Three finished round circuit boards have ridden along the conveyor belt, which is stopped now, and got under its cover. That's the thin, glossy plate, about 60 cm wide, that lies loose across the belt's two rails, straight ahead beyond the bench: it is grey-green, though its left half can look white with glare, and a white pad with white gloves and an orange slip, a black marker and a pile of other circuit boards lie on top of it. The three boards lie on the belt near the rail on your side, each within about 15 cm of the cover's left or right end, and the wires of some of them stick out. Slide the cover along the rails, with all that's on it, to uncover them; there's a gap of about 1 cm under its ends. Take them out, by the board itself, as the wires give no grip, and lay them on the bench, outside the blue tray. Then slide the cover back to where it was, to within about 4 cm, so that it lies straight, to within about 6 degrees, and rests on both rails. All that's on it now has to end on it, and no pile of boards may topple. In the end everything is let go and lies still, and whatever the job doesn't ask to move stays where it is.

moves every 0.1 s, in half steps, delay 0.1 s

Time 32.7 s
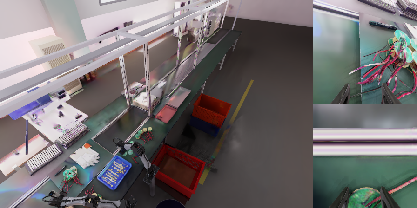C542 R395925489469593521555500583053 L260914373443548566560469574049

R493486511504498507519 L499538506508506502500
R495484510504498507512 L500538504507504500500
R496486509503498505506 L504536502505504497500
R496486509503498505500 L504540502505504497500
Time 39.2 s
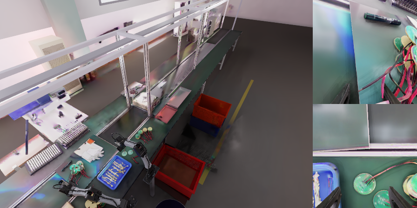C542 R394902491466591522555501584071 L264923403447549569561465571048

L493516519
L500518514
L502516515
L506516513
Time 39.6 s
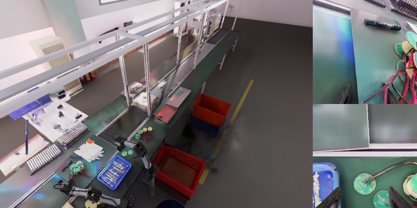C542 R394902491466591522555501584071 L263923404445546570561465571048

L506516513
L507518512
L507518512
L507518512
L507518512
L507516512
L508516509
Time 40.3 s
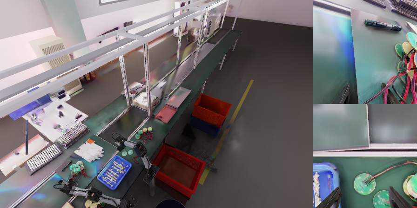C542 R393902491466591522555501584071 L262923405444546569561466572048

L507516507
L507514503
L507514503
L507514503
L508502505
L507490507
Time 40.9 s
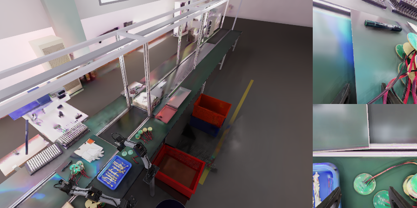C542 R394902491466591522555501584071 L262923405444546569561467572048

L513486520502504496500
L519482533503508498500
L532472558506518498500
L545464578511526498500
